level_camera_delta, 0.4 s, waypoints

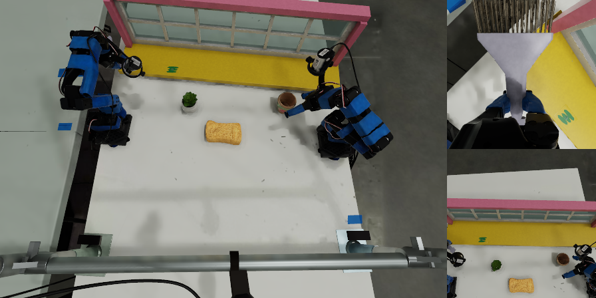R 242 590 367, -36 81 46, 80 0 61, 91. L -292 562 474, 3 95 32, 68 -25 68, 19. Camera 668, 2 94 33, 100 -2 0

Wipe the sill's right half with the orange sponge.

R500500500500500500501 L539529504472550510481
